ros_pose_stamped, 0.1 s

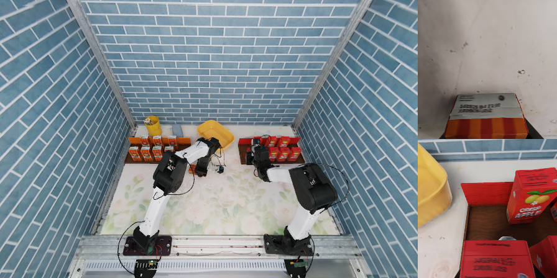R 456 -205 78, 85 4 -53, 4 -100 -1, 46. L 368 87 16, 2 15 -99, -98 22 2, 54. Camera -116 51 890, 64 -1 -77, 0 -100 1
right_pose: {position: {x: 0.4557, y: -0.2050, z: 0.0783}, orientation: {x: -0.874, y: -0.018, z: -0.485, w: 0.013}}
right_gripper: {position: 0.0461}
left_pose: {position: {x: 0.3683, y: 0.0870, z: 0.0164}, orientation: {x: -0.622, y: 0.779, z: 0.054, w: 0.053}}
left_gripper: {position: 0.0536}

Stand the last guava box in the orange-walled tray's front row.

right_pose: {position: {x: 0.4560, y: -0.2043, z: 0.0764}, orientation: {x: -0.875, y: -0.019, z: -0.483, w: 0.013}}
right_gripper: {position: 0.0416}
left_pose: {position: {x: 0.3698, y: 0.0857, z: 0.0196}, orientation: {x: -0.622, y: 0.779, z: 0.051, w: 0.055}}
left_gripper: {position: 0.0445}
